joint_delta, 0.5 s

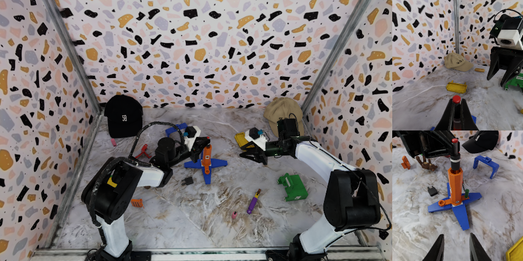R joints 4 95 65 -32 -56 -57, 354 -145 164, 23 84 -49, 97 -25 1, 30. L joints -27 104 46 58 30 0, 384 5 200, 53 -85 1, -85 -53 1, 8. Camera -139 70 867, 65 -3 -76, -2 -100 3

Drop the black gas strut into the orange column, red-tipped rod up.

R500500500500500500501 L496515494506496497492
